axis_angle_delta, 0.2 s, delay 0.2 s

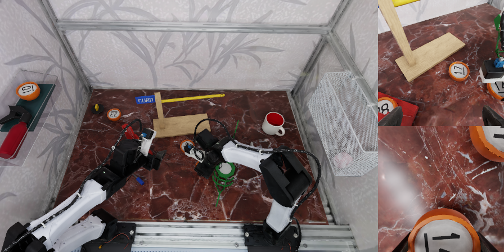R 262 -54 33, 12 24 -96, 86 -50 -2, 68. L 276 142 181, 75 -43 -50, -50 -87 1, 87. Camera -146 6 945, 57 0 -82, 2 -100 1

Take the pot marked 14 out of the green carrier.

right position: 0.4 0.5 -0.7; rotation: 0.46 -0.85 -0.24 2.6; gripper: 5.8
left position: 0.0 0.0 0.0; gripper: 8.8
